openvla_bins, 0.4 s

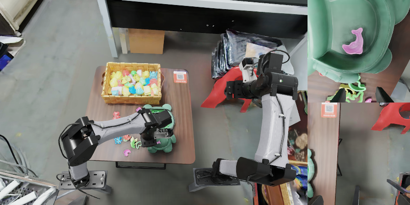R 339 -45 748, -3 1 100, 100 1 3, 92. L -27 184 887, -1 49 87, 17 86 -49, 38. Camera 933, 2 -50 -87

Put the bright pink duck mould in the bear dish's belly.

128 128 128 128 128 128 255 72 157 125 129 132 136 105
